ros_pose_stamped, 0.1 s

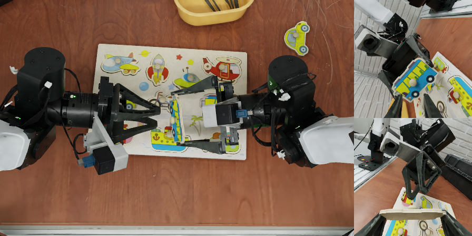R 226 -9 111, -8 99 -12, 94 11 31, 79. L 225 41 121, -2 -98 -19, -43 18 -88, 29. Camera -2 5 850, 30 -1 -96, 0 -100 1
right_pose: {position: {x: 0.2264, y: -0.0090, z: 0.1110}, orientation: {x: -0.416, y: -0.624, z: -0.520, w: 0.409}}
right_gripper: {position: 0.0791}
left_pose: {position: {x: 0.2254, y: 0.0407, z: 0.1205}, orientation: {x: 0.164, y: -0.753, z: 0.619, w: 0.151}}
left_gripper: {position: 0.0292}

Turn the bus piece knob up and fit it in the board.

right_pose: {position: {x: 0.2273, y: -0.0081, z: 0.1118}, orientation: {x: -0.418, y: -0.624, z: -0.519, w: 0.409}}
right_gripper: {position: 0.0376}
left_pose: {position: {x: 0.2220, y: 0.0278, z: 0.1203}, orientation: {x: 0.174, y: -0.748, z: 0.620, w: 0.157}}
left_gripper: {position: 0.0303}
